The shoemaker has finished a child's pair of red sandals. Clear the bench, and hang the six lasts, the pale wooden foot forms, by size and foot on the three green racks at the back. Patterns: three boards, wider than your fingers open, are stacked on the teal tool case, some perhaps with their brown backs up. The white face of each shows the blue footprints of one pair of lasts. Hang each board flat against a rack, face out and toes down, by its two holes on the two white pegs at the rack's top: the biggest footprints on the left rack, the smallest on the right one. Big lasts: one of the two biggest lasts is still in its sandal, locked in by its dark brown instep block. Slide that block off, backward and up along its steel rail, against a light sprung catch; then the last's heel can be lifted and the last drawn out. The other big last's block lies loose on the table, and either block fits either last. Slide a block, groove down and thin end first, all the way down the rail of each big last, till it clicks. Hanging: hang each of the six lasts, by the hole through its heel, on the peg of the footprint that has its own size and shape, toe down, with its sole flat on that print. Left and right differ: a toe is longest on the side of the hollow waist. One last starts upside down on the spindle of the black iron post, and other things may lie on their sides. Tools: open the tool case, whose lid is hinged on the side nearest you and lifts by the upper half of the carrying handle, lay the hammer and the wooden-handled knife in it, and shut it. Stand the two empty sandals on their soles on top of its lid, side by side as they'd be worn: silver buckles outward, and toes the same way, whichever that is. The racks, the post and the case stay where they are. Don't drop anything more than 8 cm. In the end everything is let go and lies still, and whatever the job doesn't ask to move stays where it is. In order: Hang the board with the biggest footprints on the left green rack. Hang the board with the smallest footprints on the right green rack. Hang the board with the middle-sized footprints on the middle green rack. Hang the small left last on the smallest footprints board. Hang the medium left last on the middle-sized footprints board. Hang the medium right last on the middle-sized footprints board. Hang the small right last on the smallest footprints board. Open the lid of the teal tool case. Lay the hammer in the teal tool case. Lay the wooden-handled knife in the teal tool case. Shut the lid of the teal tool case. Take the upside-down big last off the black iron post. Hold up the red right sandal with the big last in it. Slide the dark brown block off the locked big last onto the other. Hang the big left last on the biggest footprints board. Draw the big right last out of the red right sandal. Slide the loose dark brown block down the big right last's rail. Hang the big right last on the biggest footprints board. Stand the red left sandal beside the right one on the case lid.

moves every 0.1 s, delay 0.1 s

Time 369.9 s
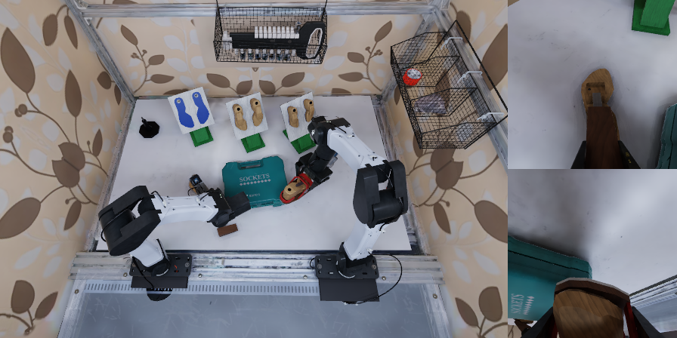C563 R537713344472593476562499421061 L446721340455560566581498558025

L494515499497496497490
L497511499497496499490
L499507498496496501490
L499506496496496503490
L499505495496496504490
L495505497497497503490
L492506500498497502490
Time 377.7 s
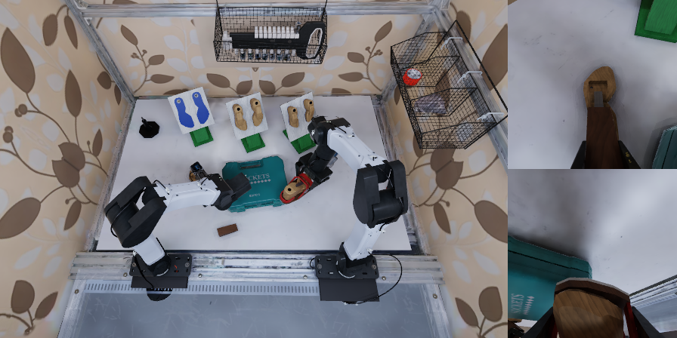C563 R537713344472593476562499421061 L446721348451565558577501564026

L498489501
L498490502
L499492503503500502490
L499494503503500502490
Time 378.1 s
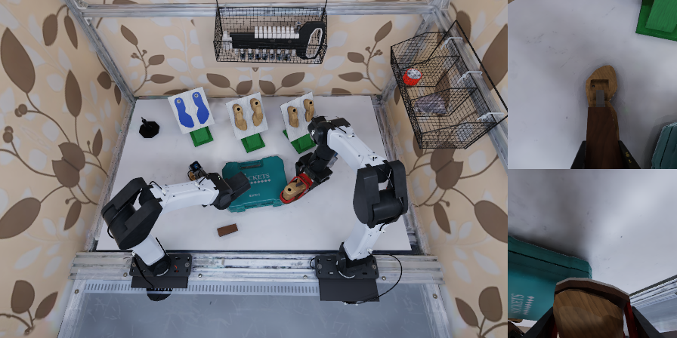C563 R537713344472593476562499421061 L446719348451566557577502564026

L499495504503500501490
L499496504503500501490
L499497503
L500498502
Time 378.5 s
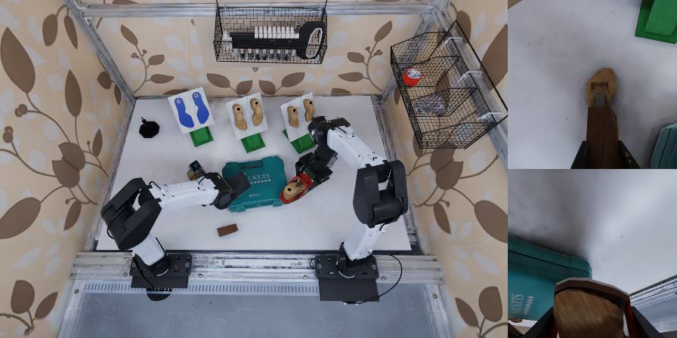C563 R537713344472593476562499421061 L446718348450565558577502564026

hold
hold
hold
hold
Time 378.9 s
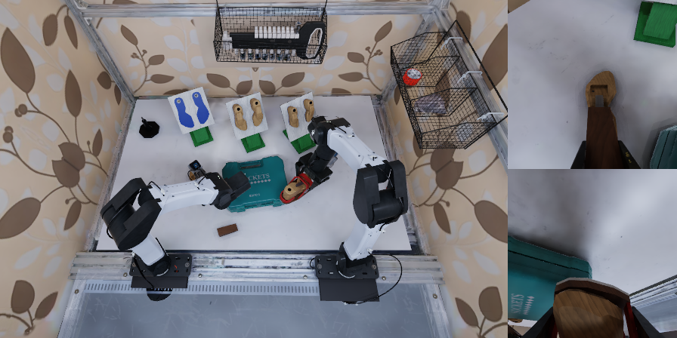C563 R537713344472593476562499421061 L446717348450564559577501564026

hold
hold
hold
hold
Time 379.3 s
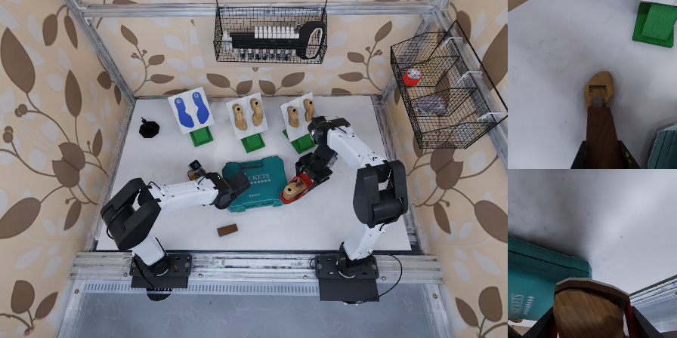C563 R537713344472593476562499421061 L446717349451564559577500564026

L501505497501501502490
L503509495503503503490
L503510494503503504490
L503510493502502504490
L504506494
L504504492
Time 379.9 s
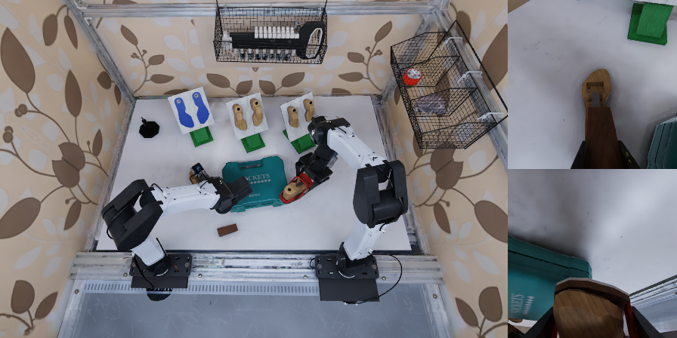C563 R537713344472593476562499421061 L448718347452561563580500561026

L503501492497499500490
L501498492495499499490
L500497495495498499490
L500496496496498498490
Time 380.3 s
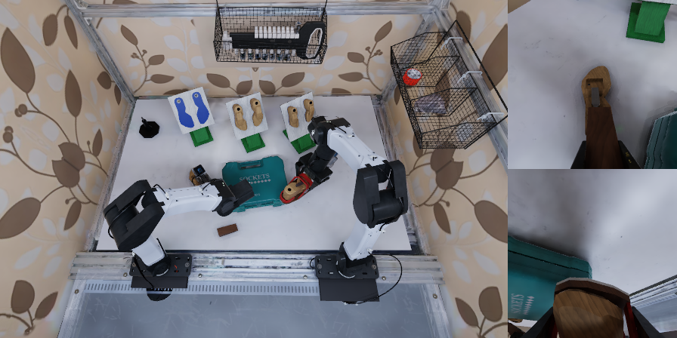C563 R537713344472593476562499421061 L449718346452561563580501560026

L500498497496498498490
L500499496497499498490
L501501496497499499490
L501501497497499499490
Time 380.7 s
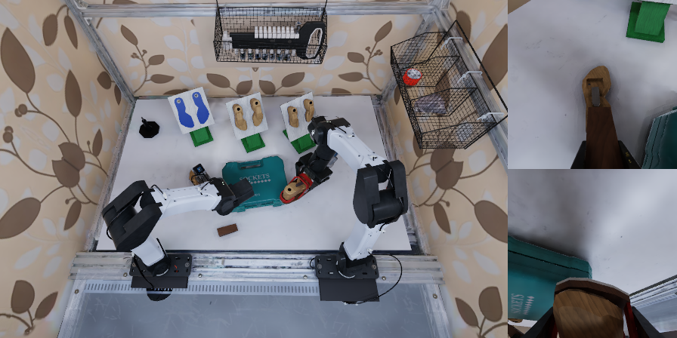C563 R537713344472593476562499421061 L449717346452562562580501560026

L500501497497499499490
L501502497497499499490
L501501497
L501501498
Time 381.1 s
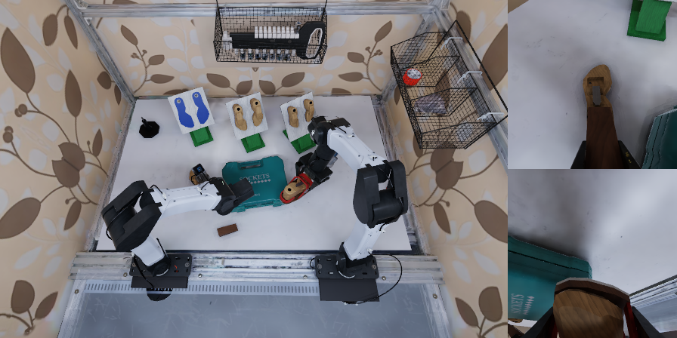C563 R537713344472593476562499421061 L449717345452563561580502560026

hold
hold
hold
hold
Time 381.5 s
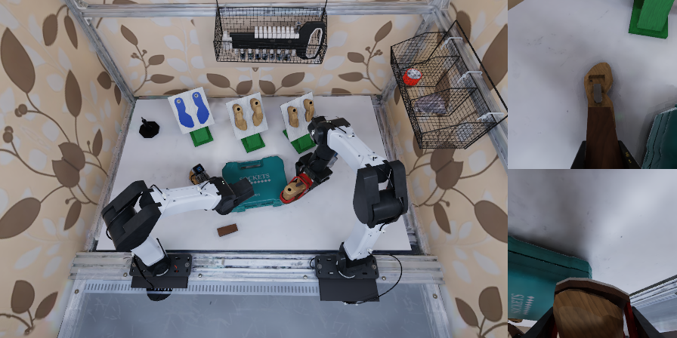C563 R537713344472593476562499421061 L449717345452564560579502561026

hold
L499501502501499500490
L498502503
L499505501500499499490
L500507500
L500509500498499499490
L500511499
L500510499
L499509500
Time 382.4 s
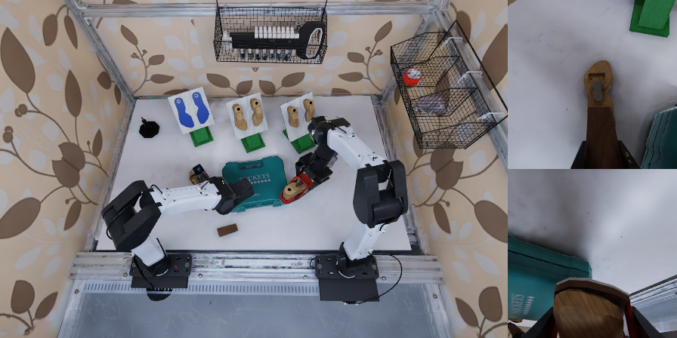C563 R537713344472593476562499421061 L449718344453566559579501562026

L499507500
L499507500
L499507500
L499507500
L499506500
L499506500
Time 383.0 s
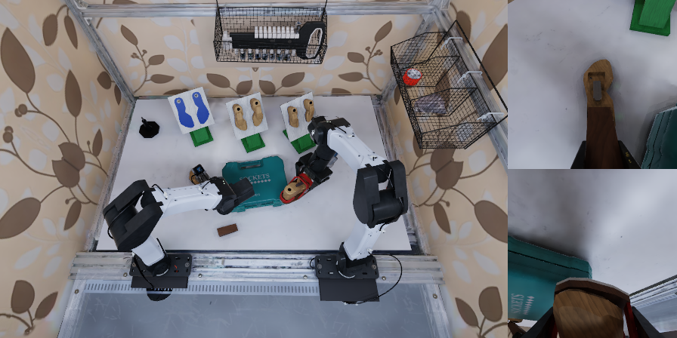C563 R537713344472593476562499421061 L449718345452565559579501562026

L499505499
L499505498
L499504497
L499504497
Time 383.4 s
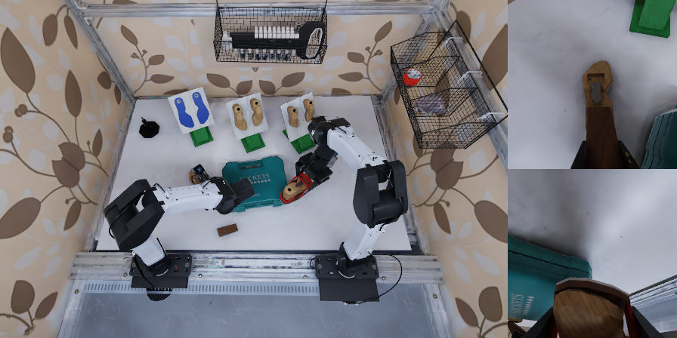C563 R537713344472593476562499421061 L449719345452564560578501562026

L499504497
L499503497
L499503497
L499503497
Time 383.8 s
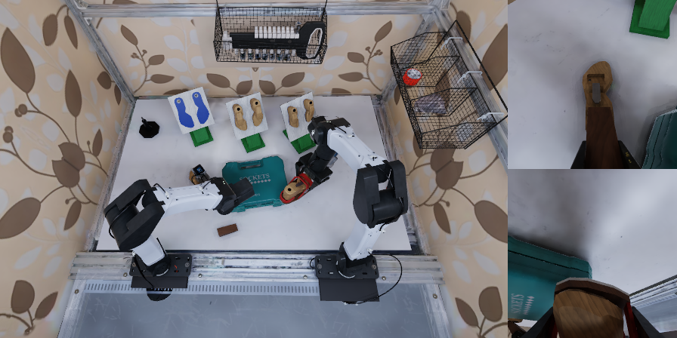C563 R537713344472593476562499421061 L449719345452564560578500562026

L499503497
L497504499497500500490
L495506502496500500490
L494507503497500501490
L494507504499500502490
L495505505501501503490
L494503507503501504490
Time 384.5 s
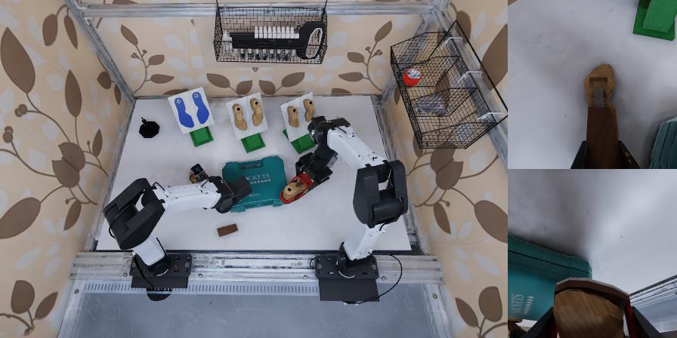C563 R537713344472593476562499421061 L447720347451563560578501563026

L494502508503501504490
L494502508503501503490
L494501508502501503490
L493502509501501503490
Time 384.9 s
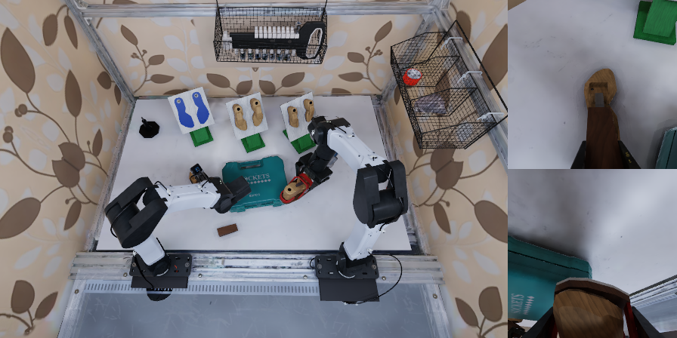C563 R537713344472593476562499421061 L445721349450561562578500563026

L495500507
L495501507
L495501507
L495501506
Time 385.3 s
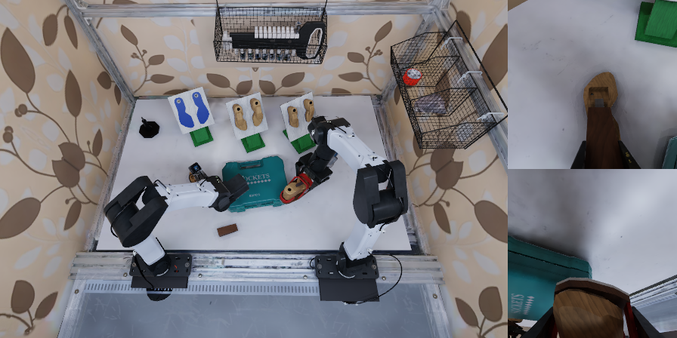C563 R537713344472593476562499421061 L444722350450561561578501563026

L497500504
L498499503
L499498502
L499498502
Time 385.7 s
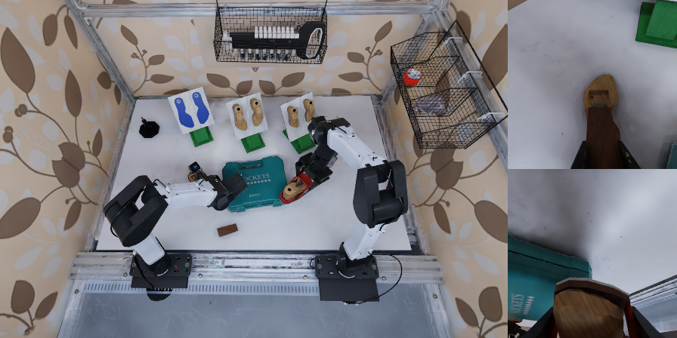C563 R537713344472593476562499421061 L443723351450561561578501563026

L499498502
L499498502
L499498501
L499498501
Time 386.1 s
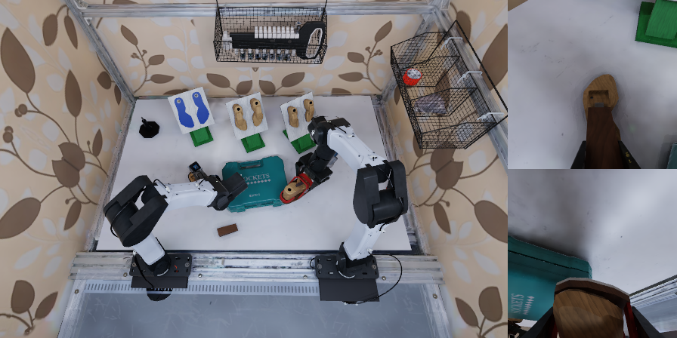C563 R537713344472593476562499421061 L443723351450561561578502562026

L497499502501500500490
L496500504
L494502506
L491504508
L490506509
L489508508
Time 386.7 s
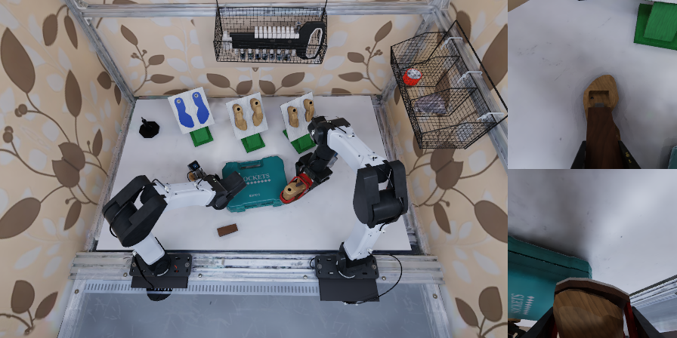C563 R537713344472593476562499421061 L442723353450560563579501562026

L489510506498499500490
L489512505497499500490
L490513503497498499490
L490515501496498499490
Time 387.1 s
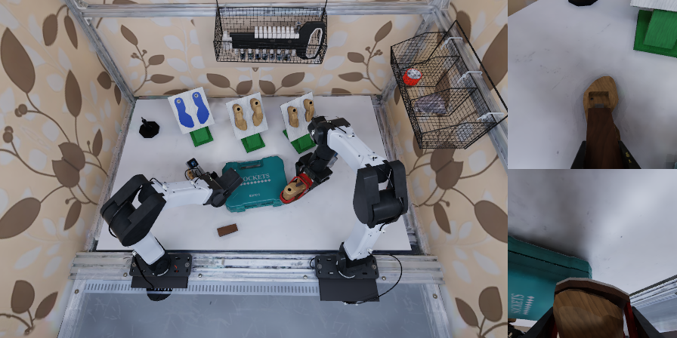C563 R537713344472593476562499421061 L440723356450559564579500562026

L490517500495498499490
L489519500494498499490
L490519498494498499490
L491519496493499499490
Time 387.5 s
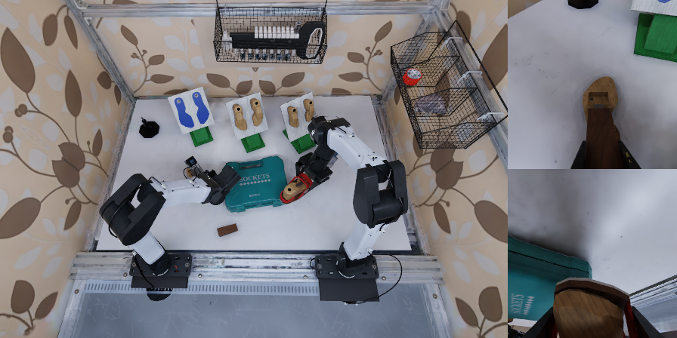C563 R537713344472593476562499421061 L439723358450558564579500562026

L493519494493499499490
L493519494493499499490
L493519493493498499490
L493519493493498499490
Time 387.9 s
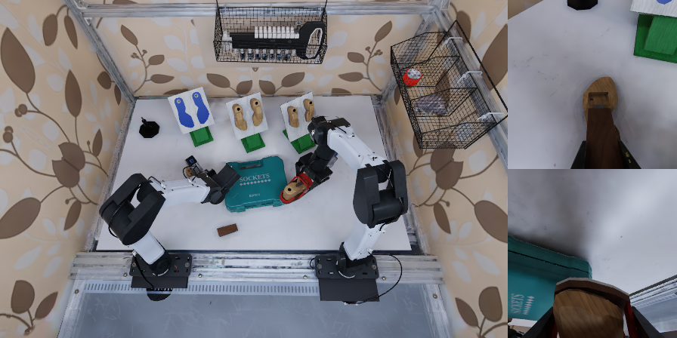C563 R537713344472593476562499421061 L439723358450558564579500562026

L493519493493498499490
L493519493493498499490
L493519493493498499490
L495513495495499499490
L498507498496500499490
L499503500496501499490
L500500501497501499490
L500500501497501498524
L500500501497501498524
L500499500498500499521
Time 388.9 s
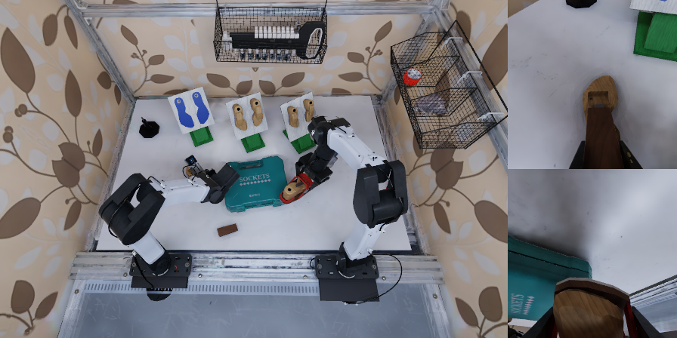C563 R537713344472593476562499421061 L439725358452562562580502561048

L500494502
L500491504503500501500
L500490505504499501500
L502489505505499500500
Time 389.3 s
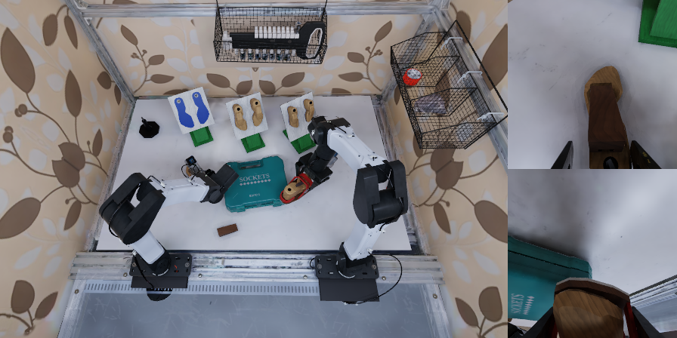C563 R537713344472593476562499421061 L439726357452564560580503560048

L504489504506499499500
L508487500506499499500
L510484495506499499500
L513481492506499499500
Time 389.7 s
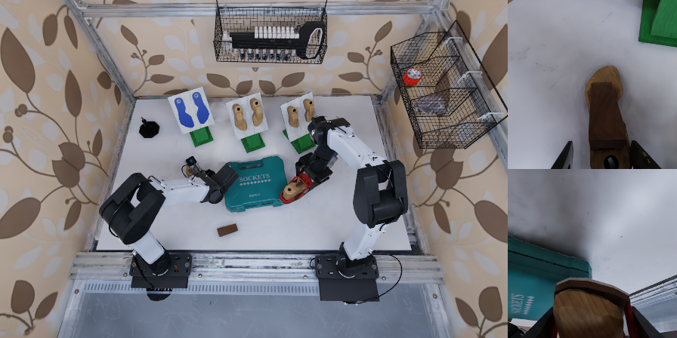C563 R537713344472593476562499421061 L440726356452564560580504560048

L512480493506498499500
L508480496506497498500
L506480497506497498500
L505482497506498499500
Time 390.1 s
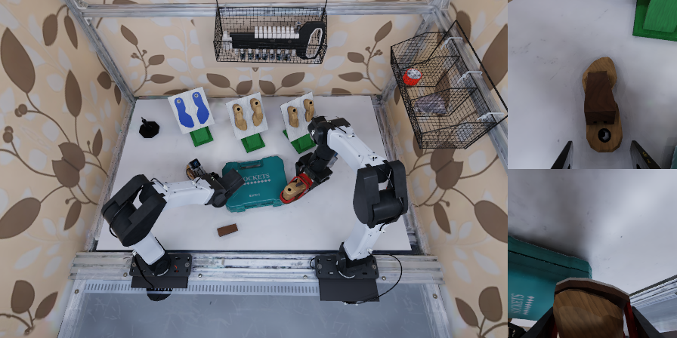C563 R537713344472593476562499421061 L443724353452564560580504560048

L506481497506498499500
L507481497506498499500
L505482499506498498500
L502484502505498499500
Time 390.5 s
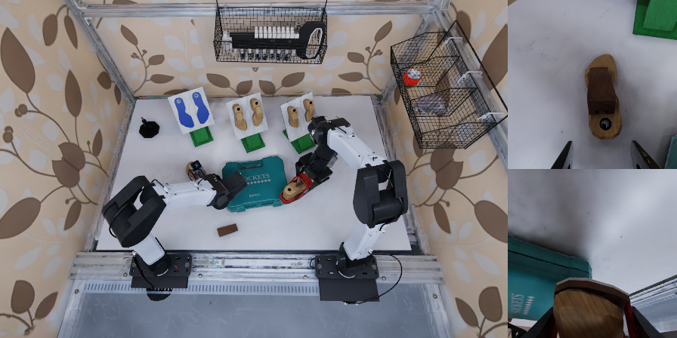C563 R537713344472593476562499421061 L445723351452564560580504560048

L499486504505499500500
L500486505505499500500
L500486505505499499500
L501486505505499499500
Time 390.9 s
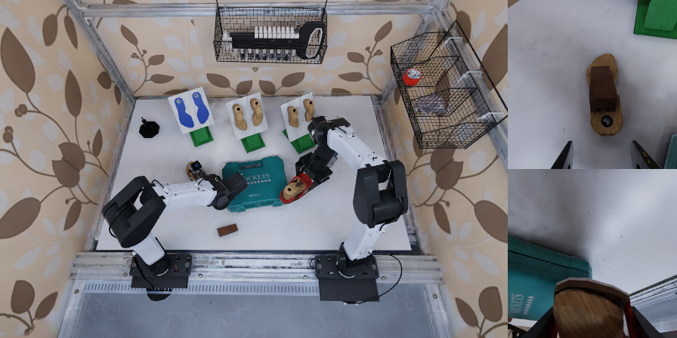C563 R537713344472593476562499421061 L444722350451564560580505560048

L502486505505499499500
L502486505505499499500
L502486506506500499500
L501488505505499499500
L501492503504500499500
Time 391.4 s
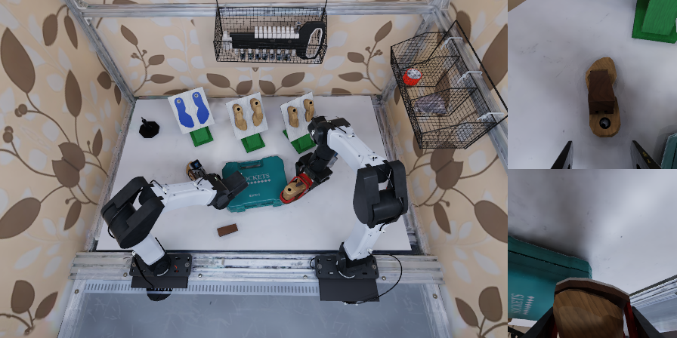C563 R537713344472593476562499421061 L444720351451562561580503560048

L501496502
hold
hold
hold
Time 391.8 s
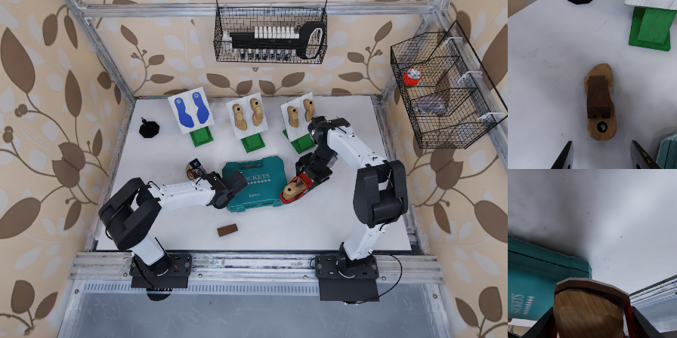C563 R537713344472593476562499421061 L444719352451561562580502560048

hold
L498504500500499500500
L495507500
L491509505
L487511508499500502500
L485513510498500503500
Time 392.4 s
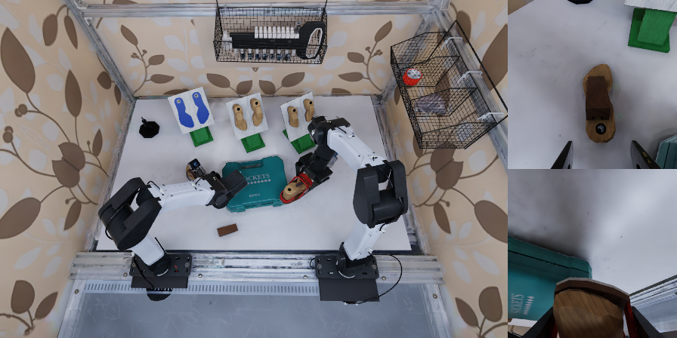C563 R537713344472593476562499421061 L443720353451561562579500562048

L489513509497502504500
L492513507497502504500
L494513504497503504500
L499507502498503503500
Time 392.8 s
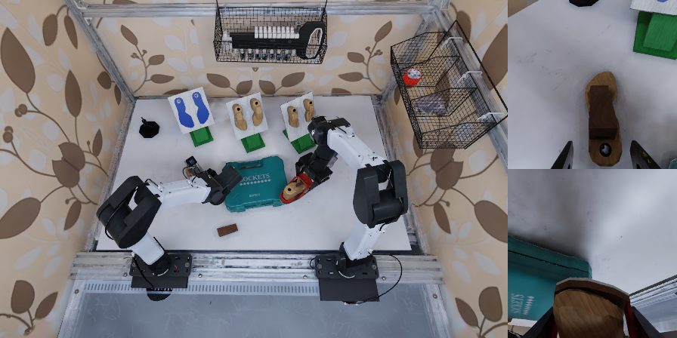C563 R537713344472593476562499421061 L441721356451560563579500562048

L503502500498503502500
L503501500498502502460
L502501500498501502460
L501501501499501501471
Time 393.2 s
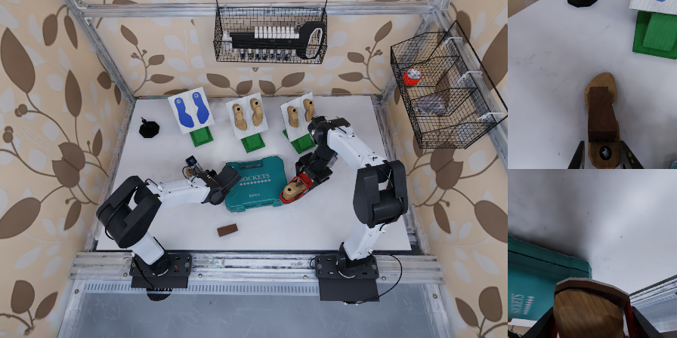C563 R537713344472593476562499421061 L441721356451560563579501561007

L501502500499501501493
L501503500
L501503500
L500503500
L501502500
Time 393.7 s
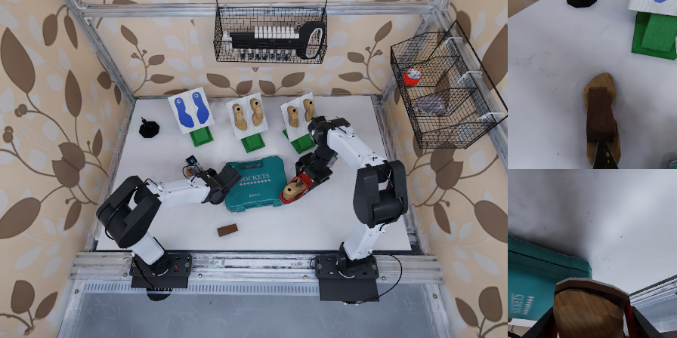C563 R537713344472593476562499421061 L441721356451560563579501561000

L500502500
L500502499
L500502499
L500503499
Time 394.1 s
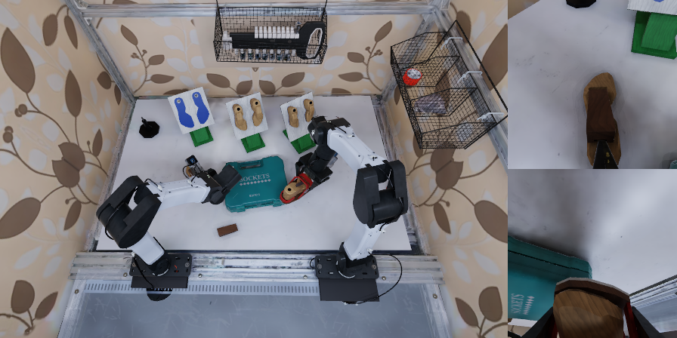C563 R537713344472593476562499421061 L441721356451560563580502561000

L500502499
L500502499
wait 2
L502498500
L505495499501500499500
L507494497
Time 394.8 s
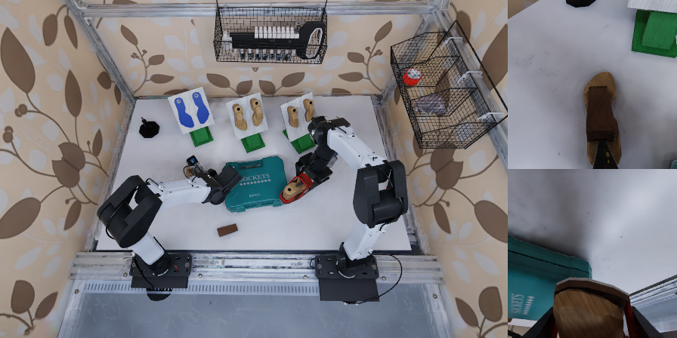C563 R537713344472593476562499421061 L441721356451560563580502560000

L509492494
L501499498500499499500
L493505502499498500500
L488509505498498500500
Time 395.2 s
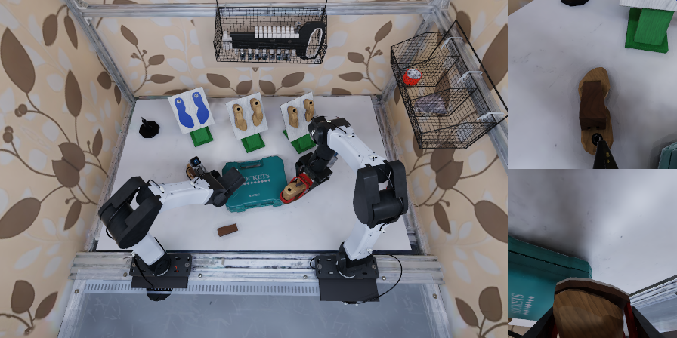C563 R537713344472593476562499421061 L443720355452560564581502559000

L487512505497498501500
L489513504497499501500
L492513503497500500500
L492512502497500499500
